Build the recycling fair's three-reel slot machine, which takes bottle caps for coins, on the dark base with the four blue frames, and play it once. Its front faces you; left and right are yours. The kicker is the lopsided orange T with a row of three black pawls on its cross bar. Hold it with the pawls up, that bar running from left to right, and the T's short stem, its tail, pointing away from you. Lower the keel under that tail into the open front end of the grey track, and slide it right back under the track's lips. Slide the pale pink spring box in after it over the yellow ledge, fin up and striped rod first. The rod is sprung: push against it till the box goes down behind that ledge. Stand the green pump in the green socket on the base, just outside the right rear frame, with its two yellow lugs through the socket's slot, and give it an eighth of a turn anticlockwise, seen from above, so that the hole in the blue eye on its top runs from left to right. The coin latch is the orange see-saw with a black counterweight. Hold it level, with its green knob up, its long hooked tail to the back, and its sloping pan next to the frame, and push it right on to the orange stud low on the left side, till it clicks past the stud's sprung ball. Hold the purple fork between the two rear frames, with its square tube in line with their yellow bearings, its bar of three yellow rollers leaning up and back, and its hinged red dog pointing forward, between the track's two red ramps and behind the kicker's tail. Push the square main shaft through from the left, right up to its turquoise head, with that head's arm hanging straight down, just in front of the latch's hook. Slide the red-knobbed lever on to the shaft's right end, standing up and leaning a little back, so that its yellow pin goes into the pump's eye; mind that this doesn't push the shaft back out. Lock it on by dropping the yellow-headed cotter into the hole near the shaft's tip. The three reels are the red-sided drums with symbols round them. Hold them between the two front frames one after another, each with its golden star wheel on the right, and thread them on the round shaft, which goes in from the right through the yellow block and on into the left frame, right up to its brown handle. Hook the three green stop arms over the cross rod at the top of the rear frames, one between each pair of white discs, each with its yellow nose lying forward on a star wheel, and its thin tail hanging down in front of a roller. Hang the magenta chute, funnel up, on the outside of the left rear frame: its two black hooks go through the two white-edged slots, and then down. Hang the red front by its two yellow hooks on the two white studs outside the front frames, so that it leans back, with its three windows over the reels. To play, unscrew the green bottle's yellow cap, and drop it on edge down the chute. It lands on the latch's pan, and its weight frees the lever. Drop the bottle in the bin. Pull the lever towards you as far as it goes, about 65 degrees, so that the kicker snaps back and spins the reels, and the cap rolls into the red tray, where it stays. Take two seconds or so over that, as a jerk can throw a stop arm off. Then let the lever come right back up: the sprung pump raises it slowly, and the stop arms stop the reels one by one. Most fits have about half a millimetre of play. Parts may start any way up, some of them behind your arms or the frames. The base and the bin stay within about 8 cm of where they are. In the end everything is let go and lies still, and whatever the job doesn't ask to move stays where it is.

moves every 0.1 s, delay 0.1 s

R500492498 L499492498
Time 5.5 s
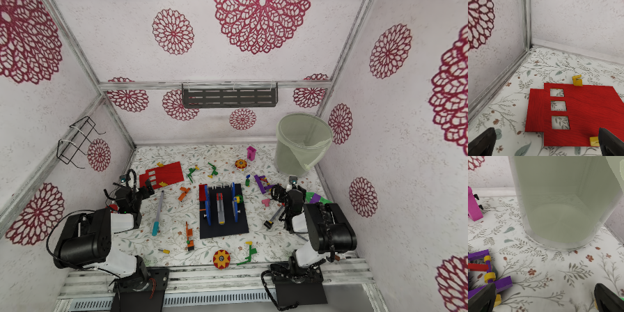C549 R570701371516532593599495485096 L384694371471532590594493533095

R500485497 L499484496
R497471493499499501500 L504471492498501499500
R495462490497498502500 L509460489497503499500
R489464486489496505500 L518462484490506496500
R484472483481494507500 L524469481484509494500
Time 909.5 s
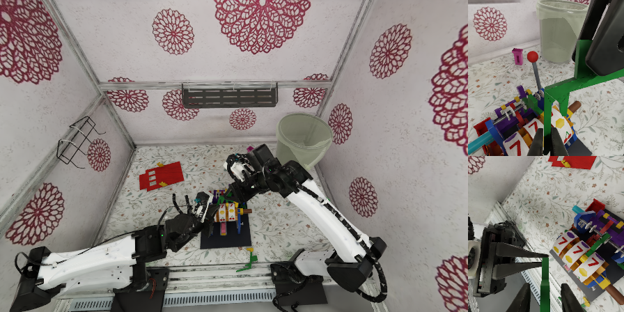C549 R497642325429570509557548567030 L487657323560532573578494438006

hold
hold
hold
R501500499500499500470
R501500499500499500470
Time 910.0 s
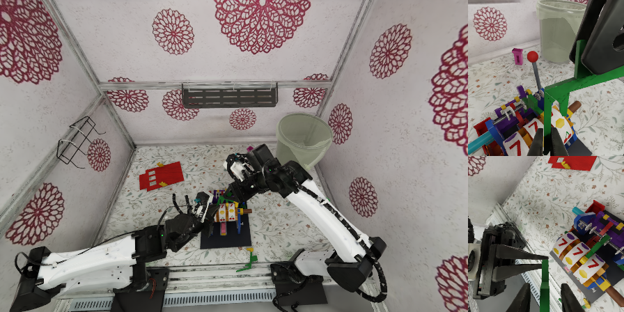C549 R496642325429570510557548567021 L487657323560532573578494438006

R500500499500499500489
R501501500500500499494
R501501500500500500494
R501501500500500499494
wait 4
L500500500500500500520
L500500500500500500520
L500500500500500500516
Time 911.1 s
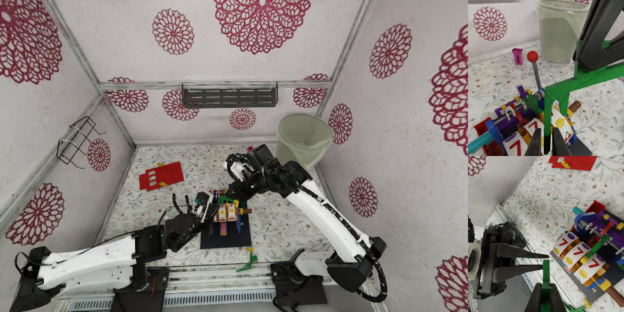C549 R497642325429570510557548567008 L487657323560532573578494438016

hold
R499498500
R498498500
R498498500
R498498500 L498499498
R499498500 L496498495
R499498500 L491496490
R499498500 L488496486
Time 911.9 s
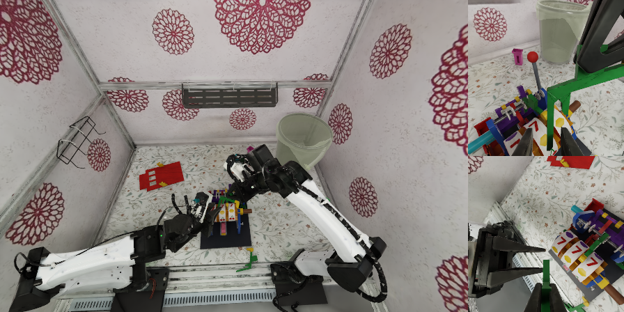C549 R497642325430571510557547567008 L487656322561531573578494438025

R499498500 L488498490
R499498500 L487500493499497502500
L488503495498496503500
L489503494498497502500
L490500495499497501500
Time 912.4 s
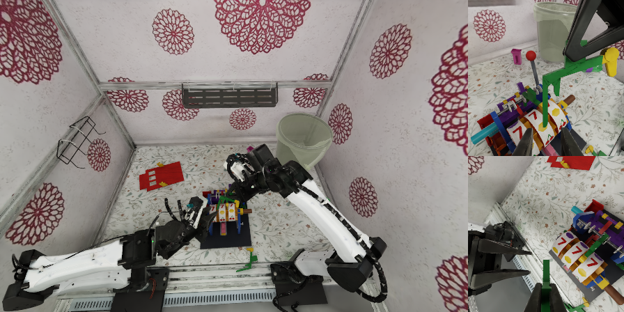C549 R497642325430570510557547567008 L483654317562532572577494436025

L491497496499497500500
L491498496500497501500
L492498496500497501500
L492497497500497500500
L494497500499496500500
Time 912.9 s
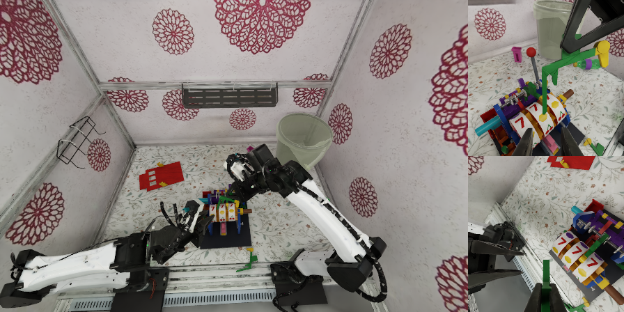C549 R497642325430571510557548567008 L481653314562532572577495436025

L496498502499496500500
L497498503500497500500
L499496502
L499496502
L499496502
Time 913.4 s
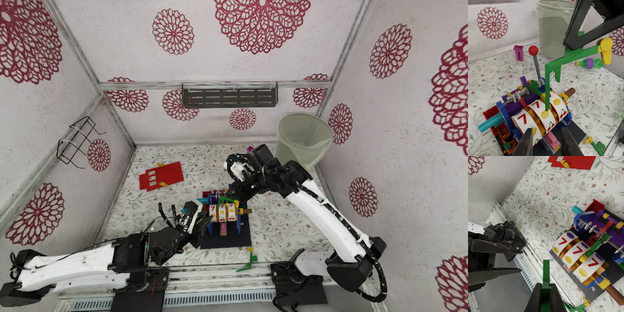C549 R497642325430570509557548567008 L480654314561533573578495437025

L500496501
L501496501
L501496500
L501497500
L500498500
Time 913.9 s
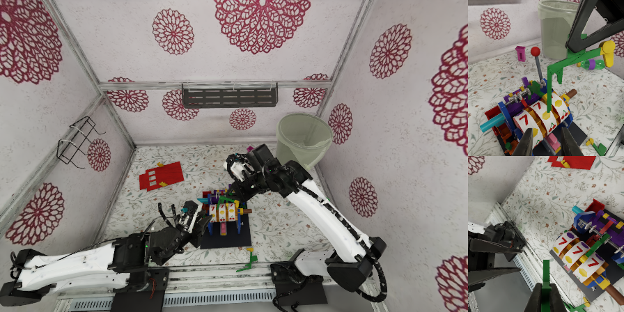C549 R497642325430570509557548567008 L480653314560532573579495438025

hold
hold
R500495503501503499493 L492501504497498501500
R501490506501507497493 L483502508494495502500
R502485510501512494493 L471505513489493504500
R505486514501517490493 L462509516486491506500
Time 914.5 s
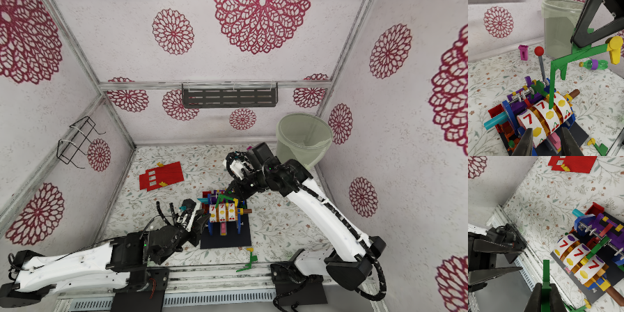C549 R496639326429570512558548566008 L477652316557534575581494441025

R508493513500517489493 L467513511486494506500
R511499514499519488493 L468518508484495508500
R514503515499521487493 L467522508482495509500
R512503514500519488493 L470519507484496508500
R513505516500520487493 L469518506484496507500
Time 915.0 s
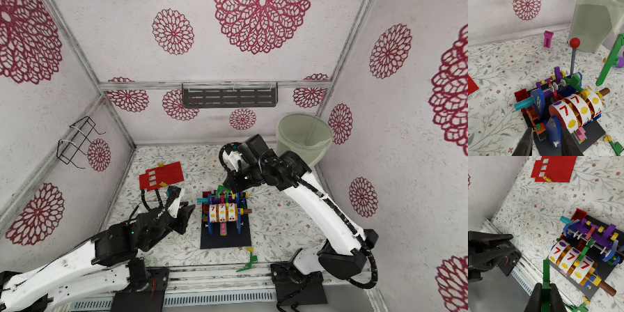C549 R495633330438575524572541556008 L462653323543548576589490456025

R514507517501522487493 L468519505482497507500
R513507516501520488493 L472516504484497506500
R514509516501521488493 L472515504484498506500
R515509517502522487493 L471518505483499508500
R514508516502520488493 L474518505484499507500
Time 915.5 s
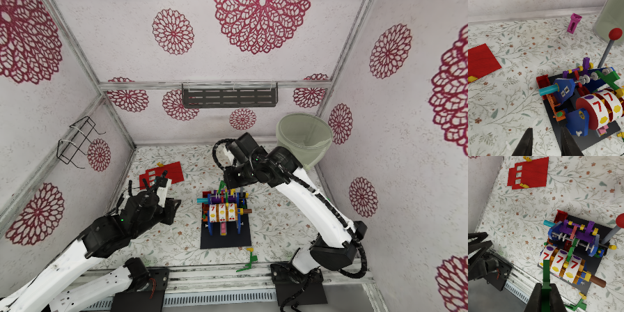C549 R495633334452581535585533540008 L447655328531562572595487471025

R514510516502520488493 L473517505483499507500
R515511518503522487493 L473516504483500507500
R515510515503519488493 L476513504485500505500
R515511516503520487493 L474514504484499505500
R517513517503522486493 L472515504483499505500
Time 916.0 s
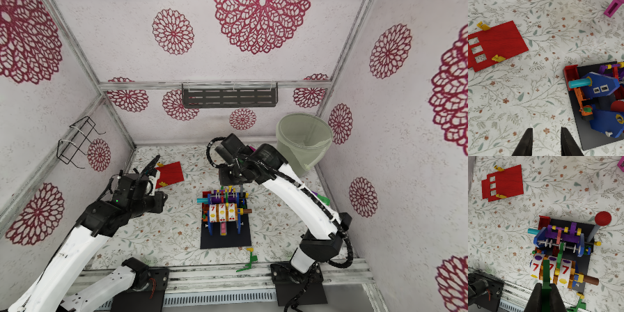C549 R495637339470585544595522521008 L433660334516578560599491486025

R516511515504520488493 L475513504485499504500
R517516515504520487493 L473512504485498504500
R518518516504521486493 L472513504483498505500
R517516515504519486493 L474511504485498504500
R516520515504519486493 L472513504484497504500
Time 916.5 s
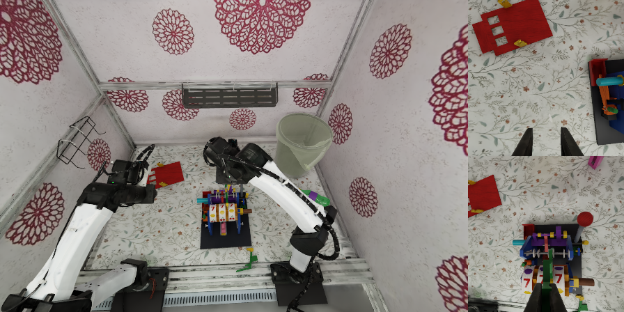C549 R496643344489587549599512501008 L418662340504588547600496499025

R517520514504519487493 L470513503483496504500
R517516511505516488493 L473511503484496503500
R517517510504514488493 L485510498488499502500
R516518509503513487493 L495509492492502500500
R516518508503511487493 L500506489495503500500
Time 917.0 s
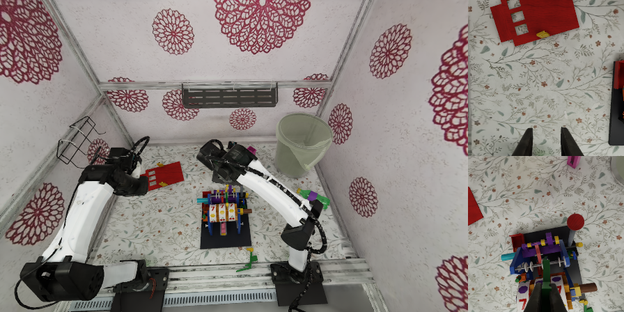C549 R496648348501586551599507487008 L410665344499594535600499505025

R516517507503510487493 L500505491496502499500
R516516505503508488493 L500504492496502499500
R516516504503507489493 L500504492496501499500
R514522502503506490493 L500504493497501499500
R512525501504504491493 L501503495
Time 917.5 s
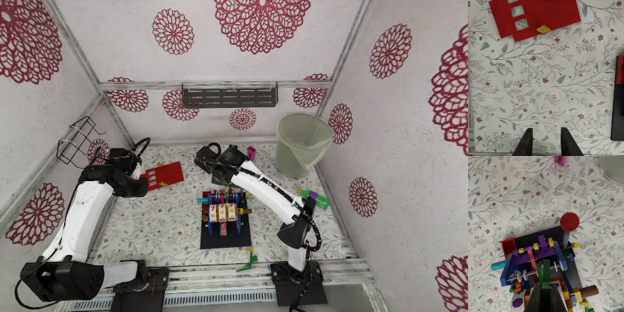C549 R497654349510586550598501478008 L410665342499595532600500504025

R511516501505503493493 L501502497
R511508501506502496493 L501502498
R511501501508502497493 L501502499
R513502500507502496493 L501502499
R513500500506502496493 L501502499
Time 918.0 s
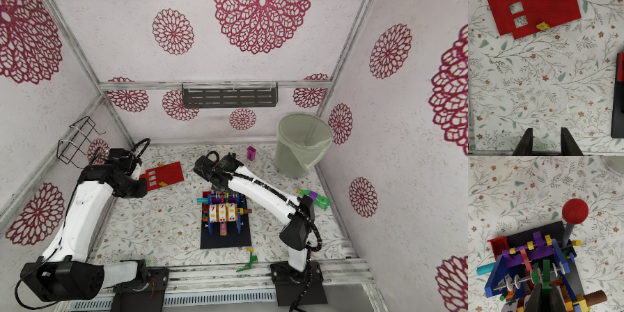C549 R497664348513587548597498477008 L409666341499595531600499504025

R513500501506502496493
R513500500506502495493
R514501500506502495493
R514501500506502495493
R514502500506502495493
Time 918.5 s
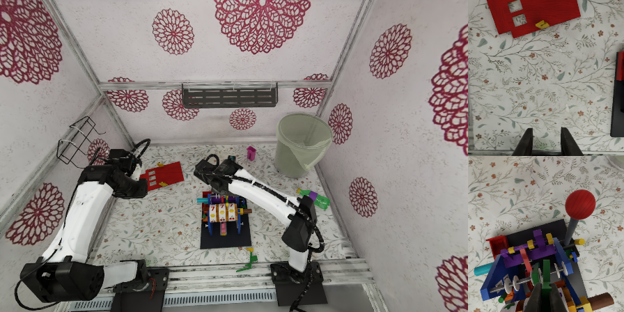C549 R497667347512587548597499477008 L410666341500595531600499504025

R514500500506502495493
R514496500506502495493
R514494501506502495493
R514493501506502495493
R515493501506502494493
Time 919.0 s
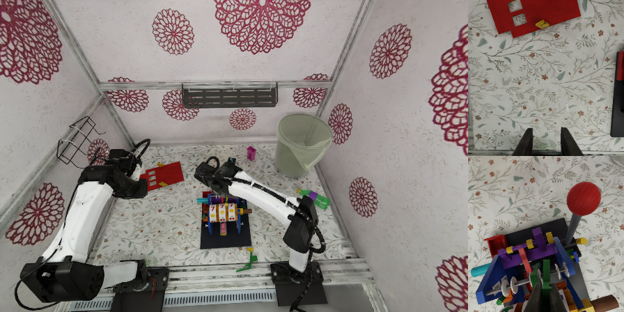C549 R496669347512587548597499477008 L410666341500595531600499504025

R515494501505502494493
R513494501505501495493
R511495501504501495493
R508498500502501496493
R504499500
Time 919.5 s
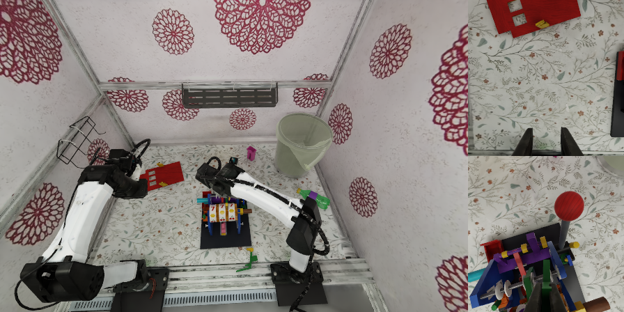C549 R499667347515584552597498476008 L410666341500595531600499504025

R502501500
hold
hold
hold
hold
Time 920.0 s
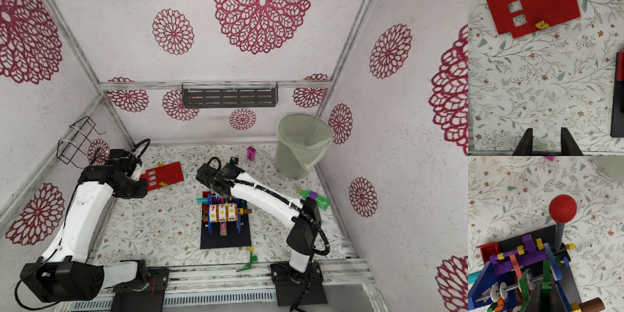C549 R500667347517583553597496475008 L410666341500595531600499503025

hold
hold
hold
hold
hold
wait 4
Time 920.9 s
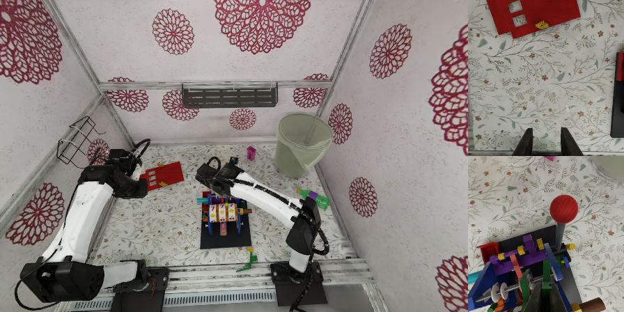C549 R500667347517583553597495475008 L410666341500595531600499503025

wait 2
R500500498
R500500497
R500500495
R500499493
R501499492
R503499492500499501493
R506498494500497501493
R508498494500496501493
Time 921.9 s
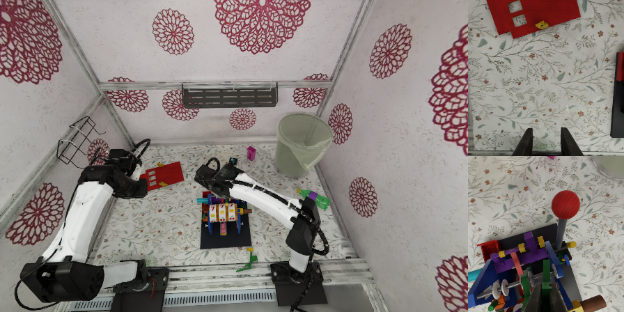C549 R500668346518583553597495476008 L410666341500595531600499503025

R507497495501494502493
R505497496501493502493
R503497496500492502493
R503498496500492502493
R503498496500492502493
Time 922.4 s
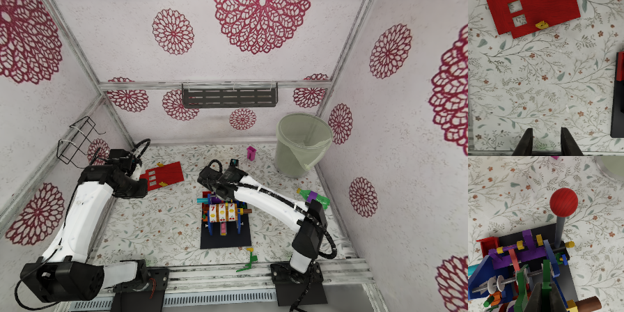C549 R501667345514583554598496481008 L410666341500595531600499503025

R503498497500492502493
R503498498500492502493
R503498498500493502493
R503498498500493503493
R503498498500493503493
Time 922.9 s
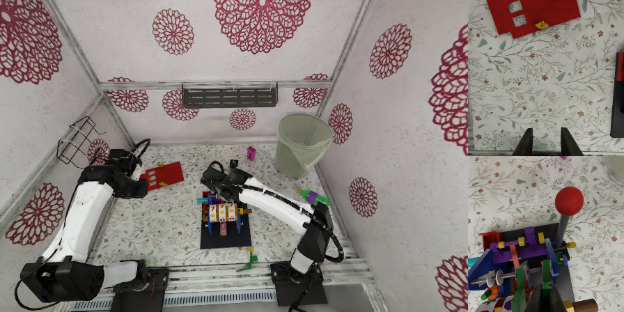C549 R501667344509583554599496489008 L410666341500595531600499503025

R503498498500492503493
R503498498501492502493
R503498498501490502493
R503498497501489503493
R503497498500491503493
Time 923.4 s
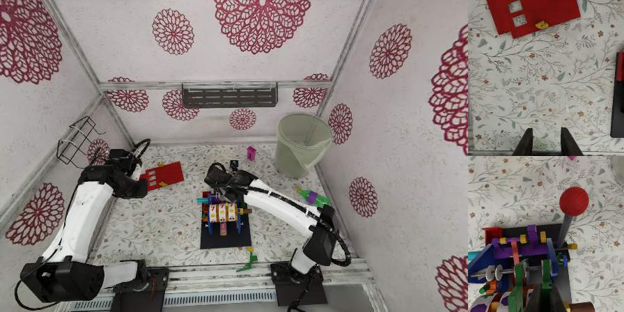C549 R502668344503584555600498497008 L410666341500595531600499503025

R502497498500494502493
R502498499500496502493
R502499499501497502493
R502499499
R502498499
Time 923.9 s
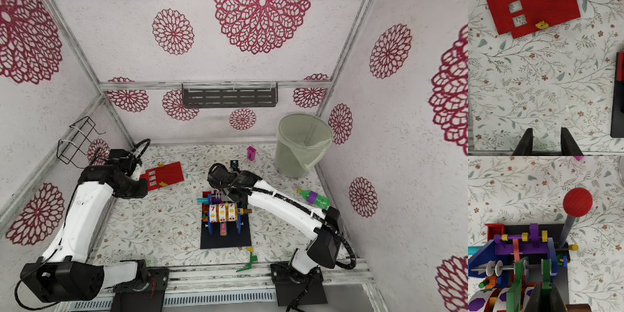C549 R502667344500584555600499503008 L410666341500595531600499503025

R501497499
R501498499
hold
hold
hold
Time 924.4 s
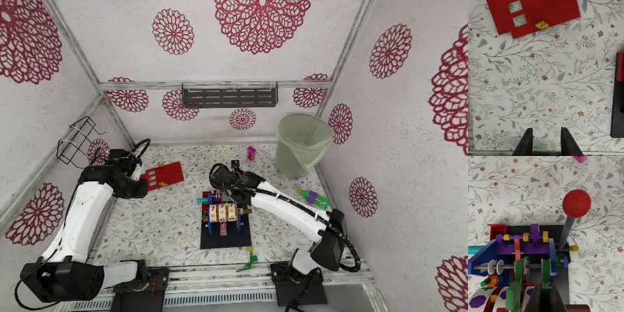C549 R503667344497583556600501504008 L410666341500595531600499503025

hold
R500502499499500499509
R500504499
R500507499
R500509499498499500500
R500510498
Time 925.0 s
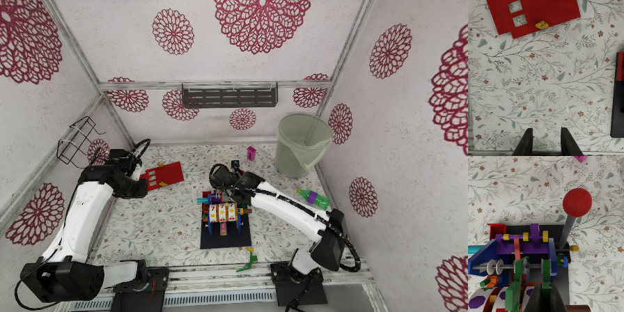C549 R503668344497583555600500504008 L410666341500595531600499503025

R500509498
R500508498
R500508499
R499508498
R498508497499499500500
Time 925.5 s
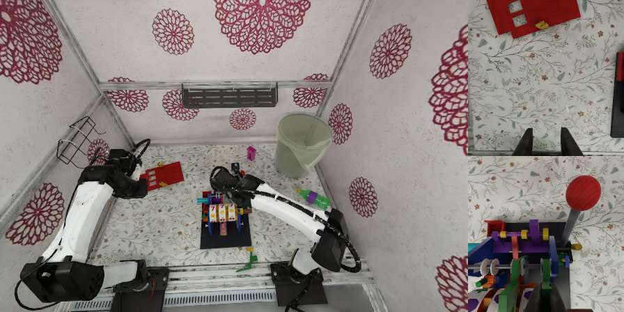C549 R503671343497584554600501505008 L410666341500595531600499503025

R498505498
R499503498
R499502498
R499502498
R498502498
